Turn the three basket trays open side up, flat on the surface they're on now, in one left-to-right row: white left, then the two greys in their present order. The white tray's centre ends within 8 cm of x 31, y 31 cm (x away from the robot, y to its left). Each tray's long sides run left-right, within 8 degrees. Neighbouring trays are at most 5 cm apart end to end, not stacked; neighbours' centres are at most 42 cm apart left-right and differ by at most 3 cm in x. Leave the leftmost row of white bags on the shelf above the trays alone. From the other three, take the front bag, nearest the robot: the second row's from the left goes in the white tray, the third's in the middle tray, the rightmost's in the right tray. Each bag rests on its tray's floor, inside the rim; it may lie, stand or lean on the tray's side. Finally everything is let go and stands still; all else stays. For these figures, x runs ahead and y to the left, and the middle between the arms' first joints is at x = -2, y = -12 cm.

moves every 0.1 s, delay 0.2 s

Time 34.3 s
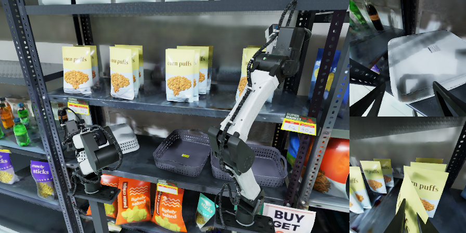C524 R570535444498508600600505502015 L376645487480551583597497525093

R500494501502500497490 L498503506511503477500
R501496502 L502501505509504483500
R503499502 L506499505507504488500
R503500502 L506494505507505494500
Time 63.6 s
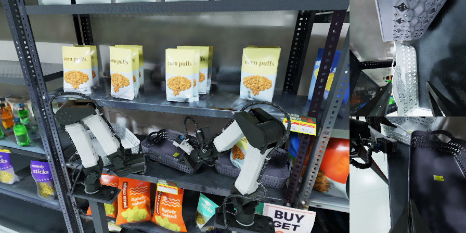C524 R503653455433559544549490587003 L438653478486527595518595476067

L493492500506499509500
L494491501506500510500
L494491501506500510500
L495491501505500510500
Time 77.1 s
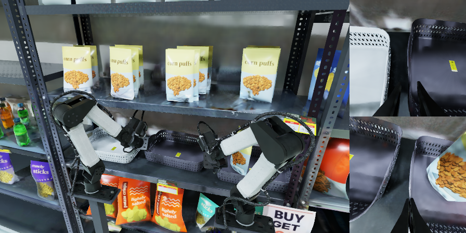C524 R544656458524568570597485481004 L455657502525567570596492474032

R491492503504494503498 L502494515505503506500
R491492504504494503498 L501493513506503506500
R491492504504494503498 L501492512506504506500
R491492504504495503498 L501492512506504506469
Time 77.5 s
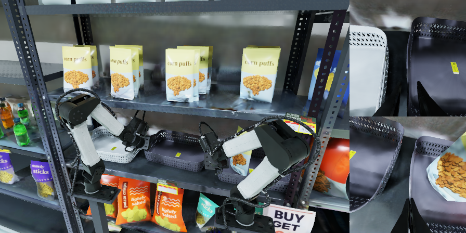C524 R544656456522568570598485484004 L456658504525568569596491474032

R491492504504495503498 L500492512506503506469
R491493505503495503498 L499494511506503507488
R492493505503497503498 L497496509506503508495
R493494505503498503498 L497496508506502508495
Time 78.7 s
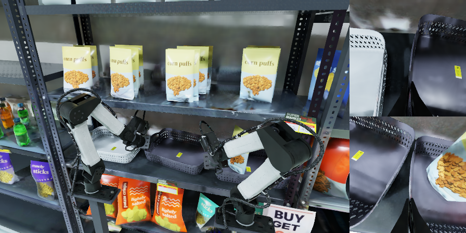C524 R542655456517567572598486490004 L457658505527567569596490473006

R500497502 L496496508506502508495
R500498502 L496496508506502508495
R500498502 L496496508506502508495
L496496508506502508495
L496496508506502508495
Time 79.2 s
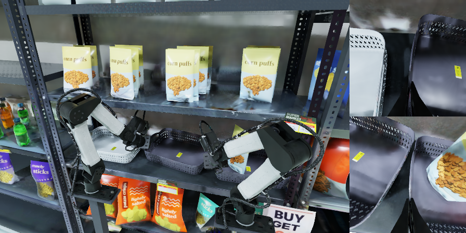C524 R542655457517567572598486490004 L457658505527567569596490473006

L496496508506502508495
L496496508506502508495
L495491506507500508495
R499501501501500501498 L493487504508498508495
R499503501 L491484499507496509495
R500505499500500500498 L487482495506493509495
R500506498 L485482491506492509495
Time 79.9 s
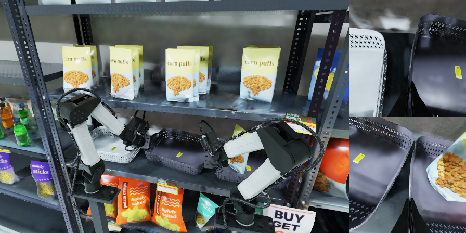C524 R542654457517566573598487488004 L457658504526568569596490474006

R500506498 L485483489505491508495
R500507497498499500528 L485485487504491507495
R500507497498499500528 L486487486504491506495
R503507495497499497518 L487490486503491506495
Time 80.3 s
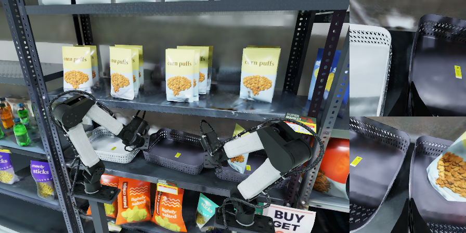C524 R542653458517564575599489487008 L455656500519569570598493480006

R509512489493499492500 L488492486503492506495
R512509485493499489500 L489495490502493505495
R513505483495500488500 L489496494501495505495
R511492481500499487500 L490495498502497506495
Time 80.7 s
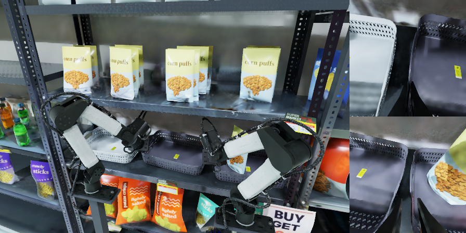C524 R540650461515560579599496485030 L453655494513571569599494488006

R510483480504499487500 L492492501504499506495
R509489481502499487500 L493491503505500506525
R510500483498498487500 L493490503505500506525
R513516485492500485500 L493488504506499506518
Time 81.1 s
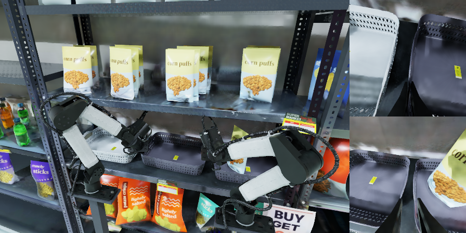C524 R537638459510547588599502488030 L452657492510573568599494492012

R514522487490500484500 L495485505507500505500
R515524487489500484500 L497479504510500503500
R515525487488500484500 L498473503512500502500
R515525487488500484500 L499462499516501500500
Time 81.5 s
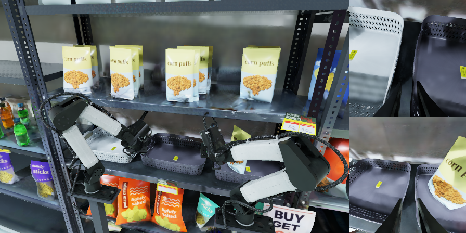C524 R536636459510544589599503488030 L449656491506572569600498493030

R515524488489500484500 L498455496519501500500
R513523489489500486500 L498461495517501500500
R511520490491500488500 L496473495513500502500
R508518491492500491500 L493489498507499504500
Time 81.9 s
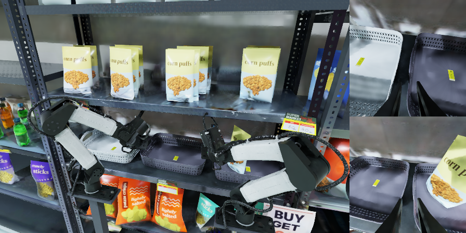C524 R538637458512546588599498487030 L451646491510561578600495492030

R506514493494500493500 L493496499504500505500
R503509496496499496500 L494498500503500504500
R501504498 L495497500503500503500
L496497500503500503500
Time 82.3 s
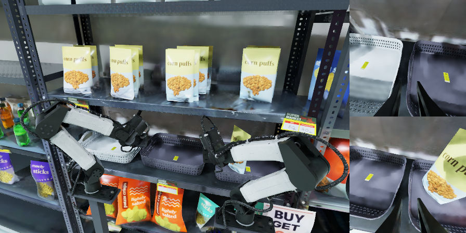C524 R540641456516550585599489488030 L451641490509556582600496492030

L496498500503501503500
L497498500502501502500
L499498500
L501498501
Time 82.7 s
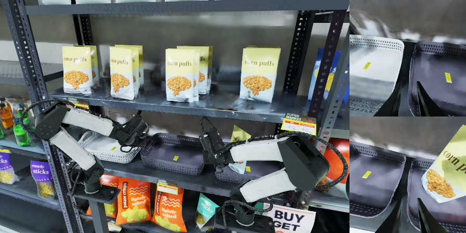C524 R540642455517551584598487488030 L450641490508556583600498492030

hold
hold
hold
hold
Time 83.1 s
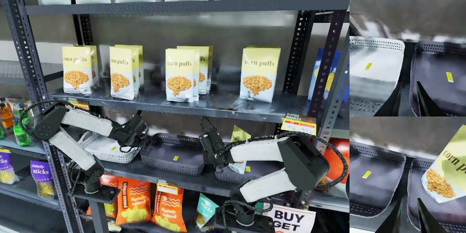C524 R540642455517551584598487488030 L449641490508555583600499491030

hold
hold
hold
hold
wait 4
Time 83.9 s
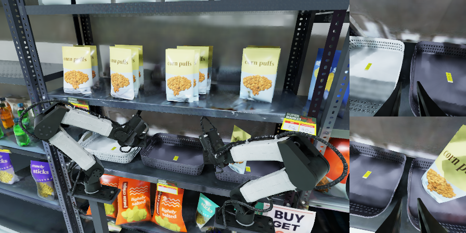C524 R540642455517551584599487488030 L450641490508555583600499491030

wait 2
R496494501502501500500 L491501499499497501500
R492488501504501500500 L481502498499494502500
R477478496509498498500 L463501495498489503500
R466467493514496496500 L447501492498484504500
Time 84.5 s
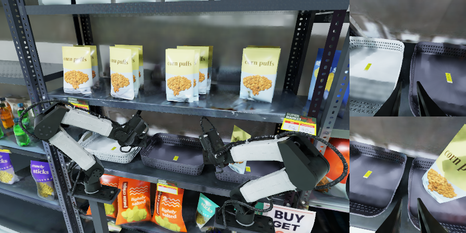C524 R539642455515551585599488490030 L450640490508554584600498491030

R453454487518493494540 L428503489496477503500
R449445484521493494540 L417507486493474504500
R448437481522494497525 L410512482490470502500
R450434480521496499506 L409515477488469501500
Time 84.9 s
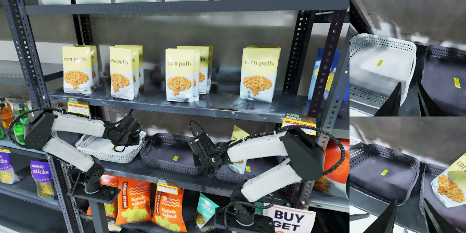C524 R524638449503543590598482505060 L436638488498553585600495506030

R452427482519498504500 L410517471488468500500
R453424483517498507500 L413517466488468500500
R455422485514498510500 L419509464492467499500
R454421485512497511500 L425501463496467498500
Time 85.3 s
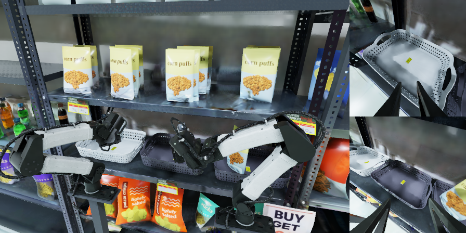C524 R503621441489528595597480517075 L407637483469556577590491543030

R452421487509495510500 L431486464501468501500
R450422488507492509500 L434472466505470504500
R454422498507493508500 L437465466503470507500
R457423506506493507500 L437458468503470510500
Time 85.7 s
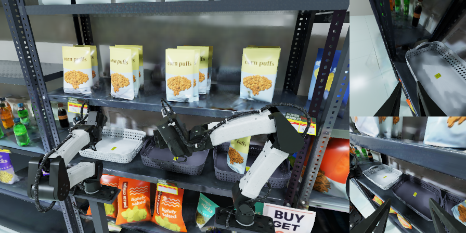C524 R484596435476515596596492525075 L378635468435554554557487581030

R458423516507491506500 L444459476503473509500
R459422522508489506500 L450466481501476507500
R463422532510488507500 L467476491501486505500
R462422535512486507500 L480481496501492504500
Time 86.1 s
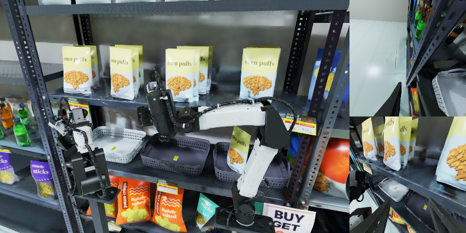C524 R471575437469508595595498531075 L361628455417550526525491596030

R463424536514484508500 L490482500503498504500
R464426535516483508500 L494482502503499503500
R468436531516484506500 L496483502503500503500
R471445527515485505500 L497484504503501503500
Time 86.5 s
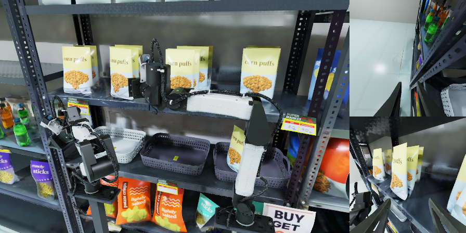C524 R461552450461496592592503539075 L356627453415549516515493599030

R482460515512488503500 L497484503503501503500
R490471506508492502500 L497484503503501503500
R496481499506494501500 L498486503503501502500
R498484499504496502500 L499491503
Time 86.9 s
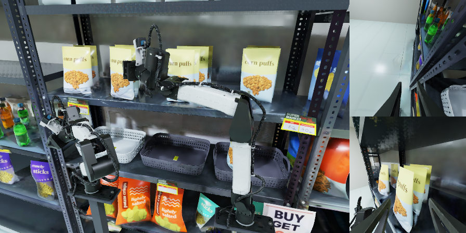C524 R455539459451483586587502550075 L355625453414548516515493599030

R499489500503498501500 L500497502
R500489501503499501500
R501489502503499501500
R501489502502499502500
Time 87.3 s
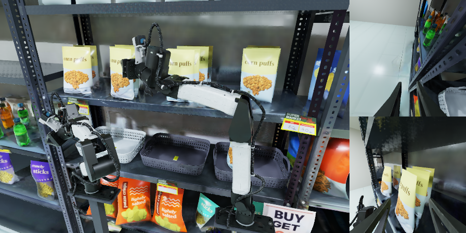C524 R454538458449482584585502552075 L355623453413546518515491598030

R501491502
R500495502
hold
hold
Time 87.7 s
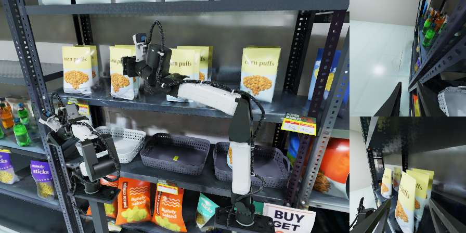C524 R454535458449480583585502553075 L355623454414547518516491598030

hold
hold
R501498499
R502498499
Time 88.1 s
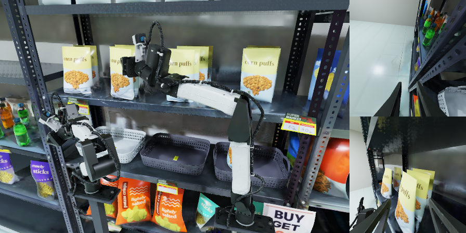C524 R454536459448480583585502553075 L355623454414547518516491598030

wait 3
R498502503500499499500
R495504507499497499500
R491506516498496498500
R487509523497495497500
R481512526497493496500
R477517525496492495500
R474517522496492495500
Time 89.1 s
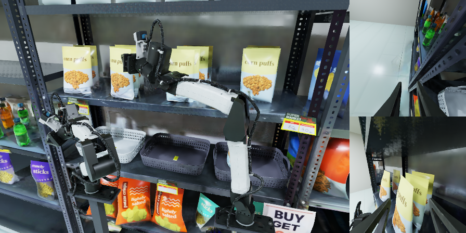C524 R453533464448477582584502554075 L355623454414547518516491598030

R474515520496492496500
R480510514497493497500
R486507510498494499500
R491507504498496499460
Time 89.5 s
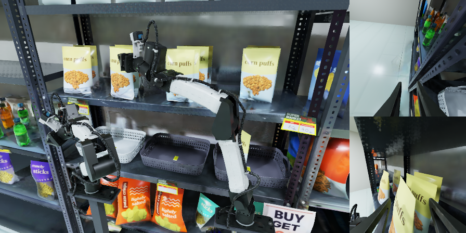C524 R448534472443477579581501559075 L355623454414547518516491598030

R493508500498497499460
R493509498497498498460
R493509498497499498465
R493509497497499498475
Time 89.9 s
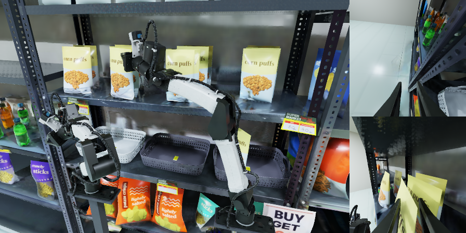C524 R446533473441477577579501561025 L355623454414547518516491598030

R493510496497500498490
R492512495496501497494
R491514496495503496494
R488509493495503496494
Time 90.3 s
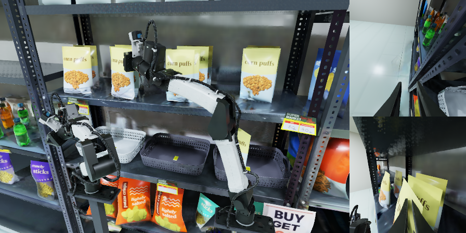C524 R446533473441477577579501561008 L355623454414547518516491598030

R484505488496502496494
R485501487497501498494
R490498488
R496498493
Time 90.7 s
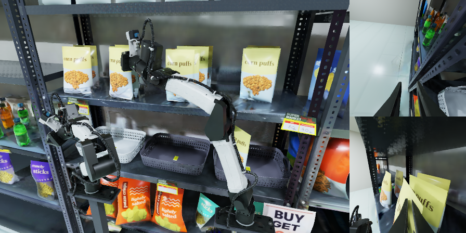C524 R443533472441478578579501561007 L355623454414547518516491598030

R499499496
R501499496
R501500496
R501500496
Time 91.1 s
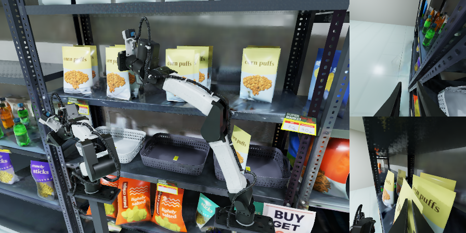C524 R441532470440480577579501561007 L355623454414547518516491598030

R501500496
R501500496
R501500497
R500500498
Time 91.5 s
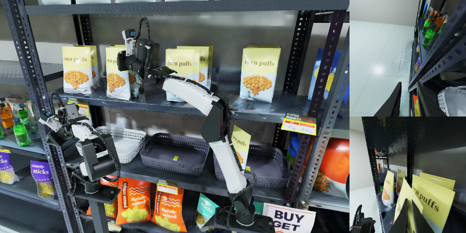C524 R442532470441480578580501560007 L355623454414547518516491598030

hold
hold
hold
hold
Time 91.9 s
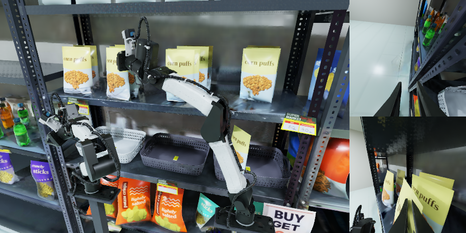C524 R442532470442480579581502559007 L355623454414547518516491598030

R499499499
R499499500500499499494
R499493500
R499488501
R499487501
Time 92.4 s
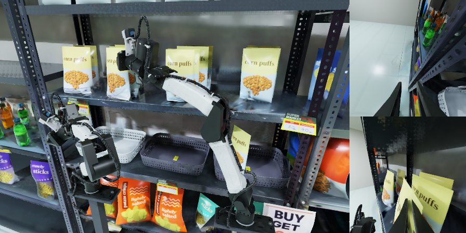C524 R442532469442482579580501559007 L355623454414547518516491598030

R500489501501500502494
R500496501
R499499502
R498501502
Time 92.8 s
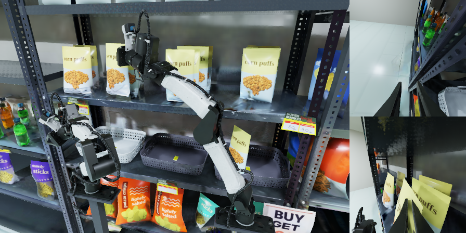C524 R442528469442480579580502559007 L355623454414547518516491598030

R498499502
R499497501
R499497501
R500496501
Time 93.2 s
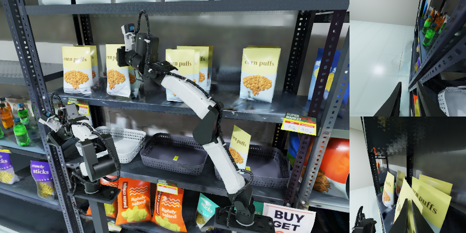C524 R442529469442482579580501559007 L355623454414547518516491598030

R500496501
R500496501
R500496501
R500497501
hold
